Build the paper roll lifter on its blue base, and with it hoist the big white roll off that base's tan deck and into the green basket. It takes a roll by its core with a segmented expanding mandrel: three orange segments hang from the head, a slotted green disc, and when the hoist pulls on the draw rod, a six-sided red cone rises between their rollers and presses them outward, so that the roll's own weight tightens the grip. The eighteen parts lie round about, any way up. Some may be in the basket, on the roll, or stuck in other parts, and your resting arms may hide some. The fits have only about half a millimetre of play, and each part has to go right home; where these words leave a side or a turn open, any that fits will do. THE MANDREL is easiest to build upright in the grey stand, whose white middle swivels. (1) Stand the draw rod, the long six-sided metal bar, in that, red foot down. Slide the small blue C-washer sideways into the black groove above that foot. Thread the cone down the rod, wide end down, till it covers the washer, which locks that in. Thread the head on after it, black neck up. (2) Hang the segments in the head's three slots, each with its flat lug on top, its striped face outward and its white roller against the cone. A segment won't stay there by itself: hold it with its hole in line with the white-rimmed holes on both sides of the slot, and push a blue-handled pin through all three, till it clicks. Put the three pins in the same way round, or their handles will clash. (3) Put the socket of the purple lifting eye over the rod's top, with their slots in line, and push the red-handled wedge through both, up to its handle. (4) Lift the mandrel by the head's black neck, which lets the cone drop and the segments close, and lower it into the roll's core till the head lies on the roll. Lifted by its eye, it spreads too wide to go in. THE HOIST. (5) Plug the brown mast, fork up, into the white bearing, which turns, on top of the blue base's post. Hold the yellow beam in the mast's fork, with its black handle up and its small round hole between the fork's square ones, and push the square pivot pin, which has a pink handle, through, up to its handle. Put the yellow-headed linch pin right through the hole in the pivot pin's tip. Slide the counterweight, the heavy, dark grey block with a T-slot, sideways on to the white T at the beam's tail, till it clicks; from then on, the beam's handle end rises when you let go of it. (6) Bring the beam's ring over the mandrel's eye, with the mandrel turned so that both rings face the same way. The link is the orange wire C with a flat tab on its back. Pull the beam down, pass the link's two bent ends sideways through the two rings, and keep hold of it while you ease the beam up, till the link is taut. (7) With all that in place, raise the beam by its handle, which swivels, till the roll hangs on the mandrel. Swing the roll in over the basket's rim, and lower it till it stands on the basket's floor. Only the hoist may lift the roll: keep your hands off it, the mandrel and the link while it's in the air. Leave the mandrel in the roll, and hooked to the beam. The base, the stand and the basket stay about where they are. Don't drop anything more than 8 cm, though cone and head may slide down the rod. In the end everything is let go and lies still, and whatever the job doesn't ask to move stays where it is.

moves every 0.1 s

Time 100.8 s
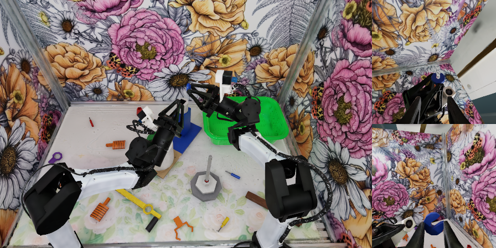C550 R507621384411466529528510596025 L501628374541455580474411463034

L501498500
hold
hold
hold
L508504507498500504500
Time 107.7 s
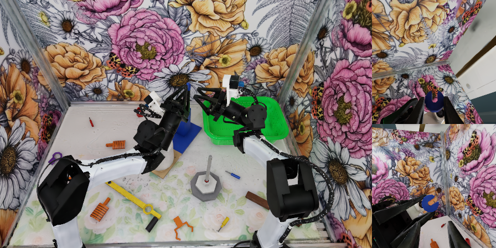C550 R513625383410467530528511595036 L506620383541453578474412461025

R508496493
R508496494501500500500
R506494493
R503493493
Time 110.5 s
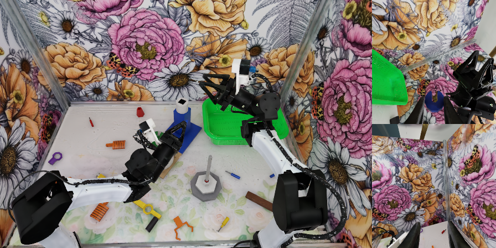C550 R517608379410466529528508596036 L504643366553474581514409462025

R495503510 L489516476507496517490
R496503510 L490519475508497518490
R496503510 L490518479507497517490
R497503509 L491519479508497517490
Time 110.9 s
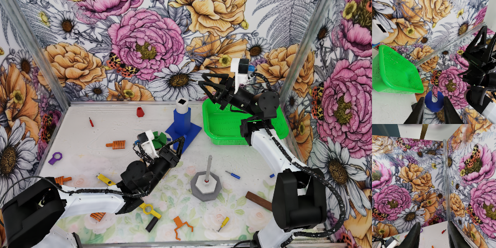C550 R516608380410467529527509596036 L502654357558483580532415458025

R498503507 L490518478509498518490
R499501504 L491515481508498516490
R500498502 L491517481509498517490
R501497501 L492520481509499519490
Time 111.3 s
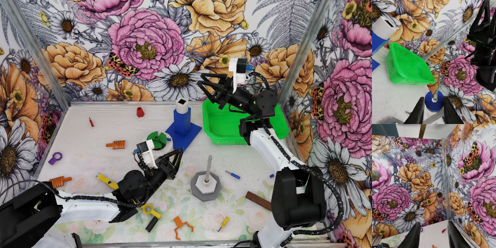C550 R515609381410467530528511595036 L500663350562490578546424454025

R501498500 L493517484508499516490
L496519483509501517490
L499521482510503518490
L499517484509503515490
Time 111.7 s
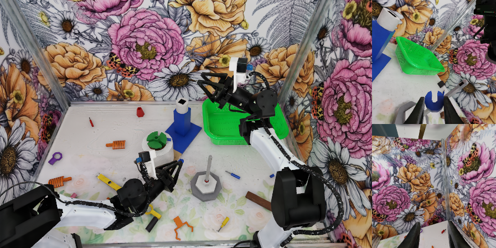C550 R515609382411467530528511595036 L500672345565499576557436449025

L501520484509504517490
L503523485511504519490
L506531484511505523490
L510537486512506526490
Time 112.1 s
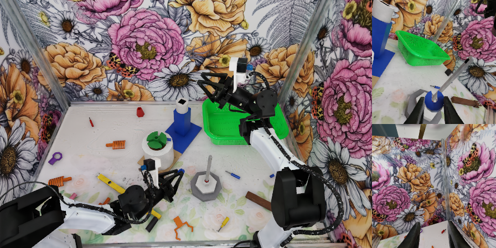C550 R515609382411467530528511595036 L501680340569506572565451442025

L517532491513506525490
L522528495514506523490
L524526496513507522490
L526523497513507520490
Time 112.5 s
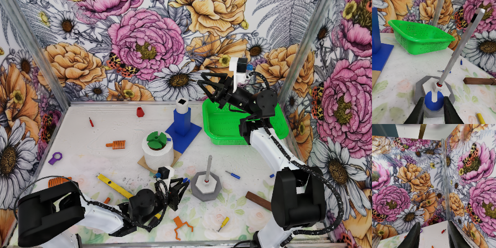C550 R515609382411467530528511595036 L505691338571517568570470435025

L523521496513507518490
L520522496512506517490
L516520497510506515490
L515517498509505513490
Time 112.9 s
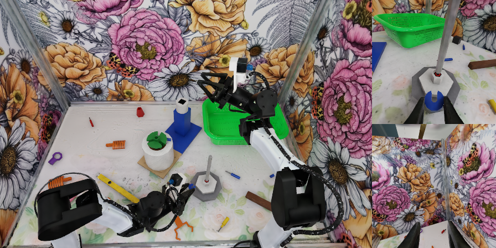C550 R515609382411467530528510595036 L511701337573525564568489427025

L515514500507505511490
L515514500506504509490
L512510501505503507490
L511504504504502504490
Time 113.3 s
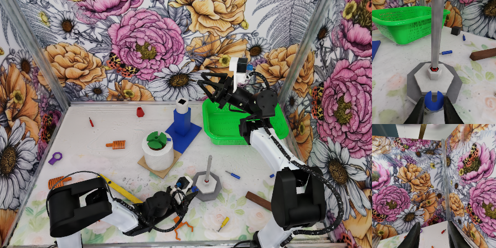C550 R515609381411467530528510595036 L514705337573529562566497425025

L509497506504500502490
L510493509504499500490
L508494511504498499490
L507496511503498500490
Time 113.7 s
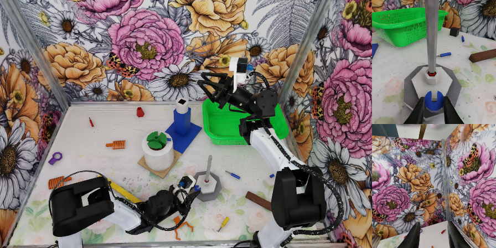C550 R515609381411467530528510595036 L516705337573529562565499424025

L506496511503498500490
L505494511503498499490
L504495510503498499490
L502497508503498500490
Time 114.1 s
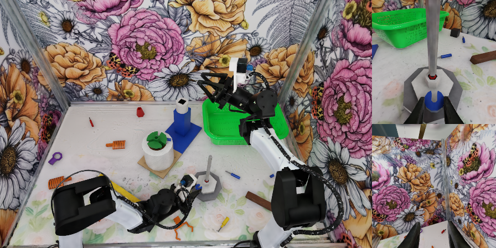C550 R515609381411467530528510595036 L517705339573529562565499424025

L502496507503498500490
L502495507503498500490
L502495507503498500490
L502496506
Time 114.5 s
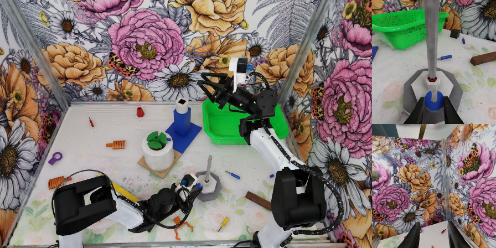C550 R515609381411467530528510595036 L518704339573528562565499424025

L500499504
L499500503
L499499502
L499498502
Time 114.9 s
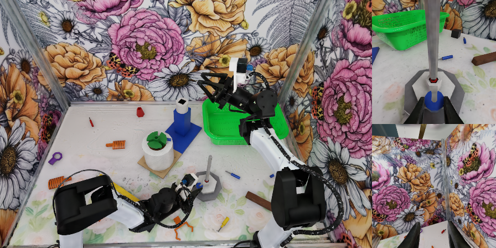C550 R515609381411467530528510595036 L518704340573528563565501424025

L500498501
hold
hold
hold
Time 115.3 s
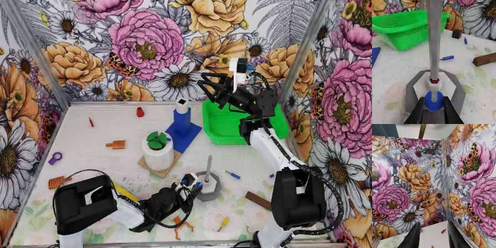C550 R515609381411467530528510595036 L518704340572527563566501425025

hold
L503499501500502498490
L506499502501503498490
L506501504501503498490
L506503503
L505502502500502499490
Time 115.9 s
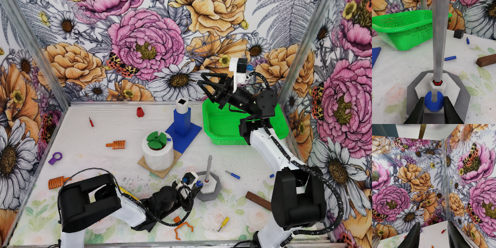C550 R515609381411467530528510595036 L518705342572527564566501425025

L505500500
L505498500
L504499500
L504501500
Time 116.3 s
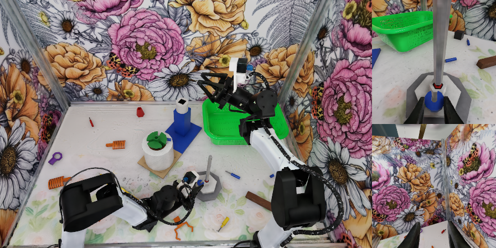C550 R515609381411467530528510595036 L519705343572526564566501425025

L504501500
L505500499
L504501498
L503502498
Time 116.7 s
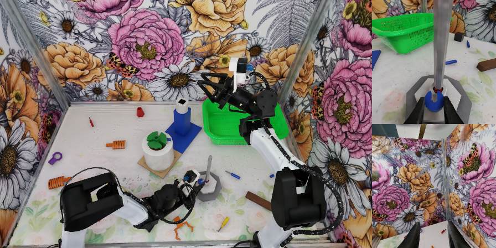C550 R515609381411467530528510595036 L520704344572525564566501425025

L502504497
L501504497
L502504497
L501504497
L501504498
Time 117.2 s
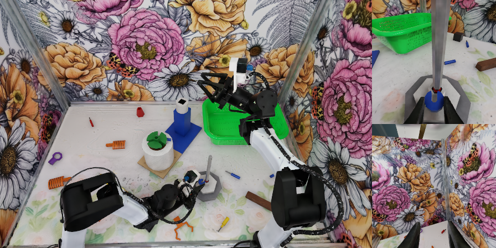C550 R515609381411467530528510595036 L520704344573525564566500425025

L501503498
L500503499
L500502499
hold
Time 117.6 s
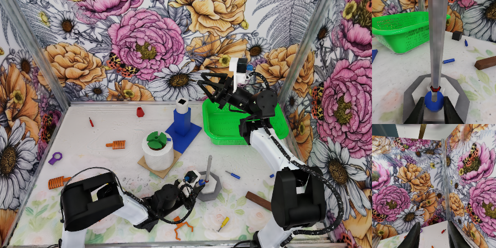C550 R515609381411467530528510595036 L520705343573526563565500424025

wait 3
L501499500501501499490
L503498500
L503499501
L504498502
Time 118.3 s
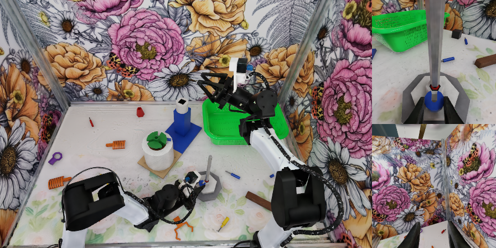C550 R515609381411467530528510595036 L521706343574527562564501423025

L503497502
L502497501
L500497501
L500497501
L500497501
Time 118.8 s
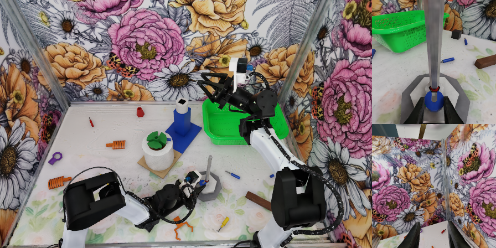C550 R515609381411467530528510595036 L521706343574527562564501423025

L500497501
L500497500
L500498500
L500498500
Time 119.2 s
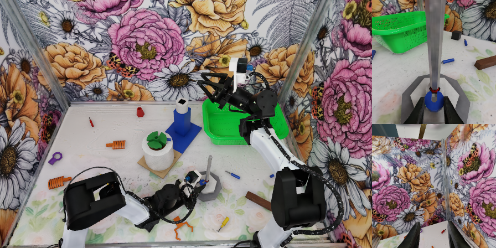C550 R515609381411467530528510595036 L521705344574526562564501423025

hold
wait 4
L500502500
L500502500500501500490
L501502500
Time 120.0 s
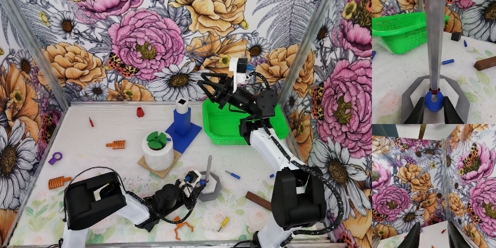C550 R515609381411467530528510595036 L521705344574525562564500423025

hold
L501500501
L502500501
L502500502
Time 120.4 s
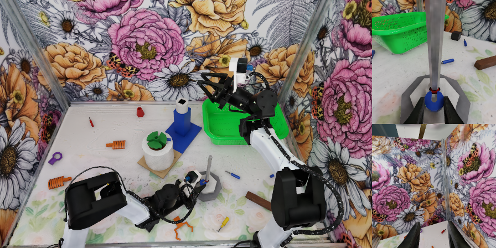C550 R515609381411467530528510595036 L521705344575525562564500423025

L502499502
L502498502
L503499501
L503498502
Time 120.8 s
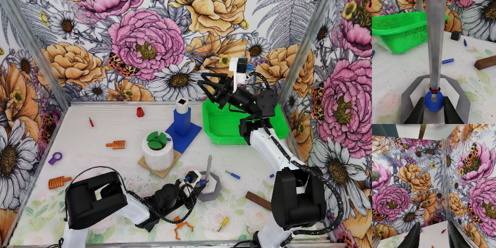C550 R515609381411467530528510595036 L522706344575525562563500423025

L503498502
L502499501
L501501501
L501503501
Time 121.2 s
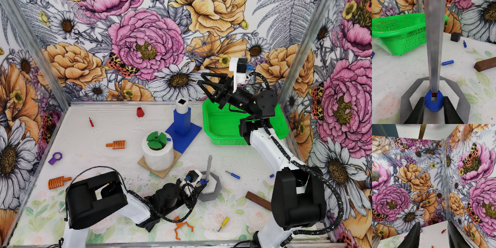C550 R515609381411467530528510595036 L522705344575524561563500423025

L501503501
L501503501
L501504500
L501505501
